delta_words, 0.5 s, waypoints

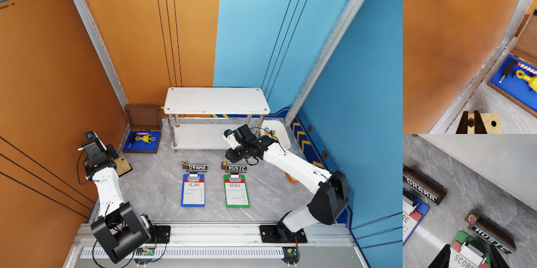R 154 692 461, -29 86 41, 83 2 55, 43. L -452 645 445, -50 53 69, 81 0 59, 8. Camera 863, 1 76 65, 100 -1 0

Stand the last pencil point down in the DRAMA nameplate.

R left 20 up 54 near 71 tipaway 1 cw 9 tipleft 21 open 1 L right 51 up 40 near 5 tipnear 4 tipright 12 close 2
